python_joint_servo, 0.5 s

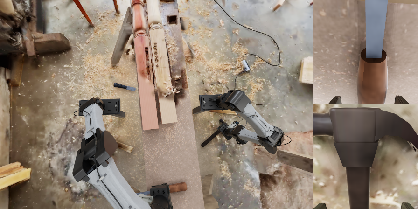R joints -132 197 89 19 1 -80, -173 -502 56, -2 -1 -100, -79 -61 2, 72. L joints -145 134 126 -73 -13 119, -378 -3 609, 1 -27 -96, 99 13 -2, 54. Camera -109 23 1257, 15 -1 -99, -4 -100 0
right.servo_j([-2.305, 3.438, 1.556, 0.330, 0.010, -1.390])
right.gripper.move(0.072)
left.servo_j([-2.531, 2.339, 2.197, -1.283, -0.232, 2.069])
left.gripper.move(0.054)

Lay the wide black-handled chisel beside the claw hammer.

right.servo_j([-2.311, 3.586, 1.734, 0.285, 0.011, -1.400])
left.servo_j([-2.509, 2.393, 2.495, -1.541, -0.206, 2.026])
